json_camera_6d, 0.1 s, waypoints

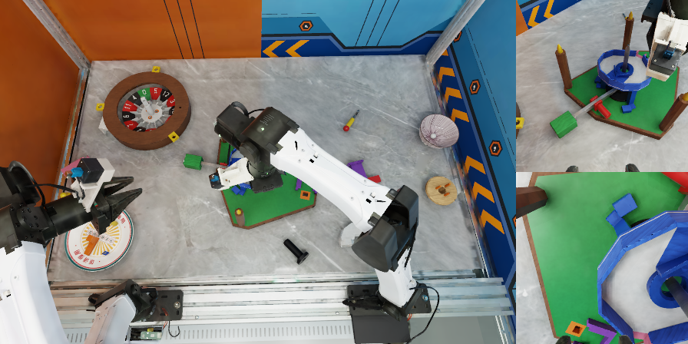R 7 18 727, -1 33 94, -28 -91 31, 27. L -246 28 593, 69 -37 62, 64 72 -29, 27. Camera 837, 0 -36 -93
{"right": {"position": [0.007, 0.018, 0.727], "rotation": [-0.960, 0.260, -0.105, -0.280, -0.908, 0.312], "gripper": 0.027}, "left": {"position": [-0.246, 0.028, 0.593], "rotation": [0.339, -0.594, -0.729, 0.636, 0.716, -0.288], "gripper": 0.027}}

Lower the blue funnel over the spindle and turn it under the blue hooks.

{"right": {"position": [0.004, 0.019, 0.736], "rotation": [-0.961, 0.257, -0.105, -0.277, -0.911, 0.306], "gripper": 0.027}, "left": {"position": [-0.246, 0.029, 0.594], "rotation": [0.334, -0.596, -0.730, 0.634, 0.715, -0.294], "gripper": 0.026}}
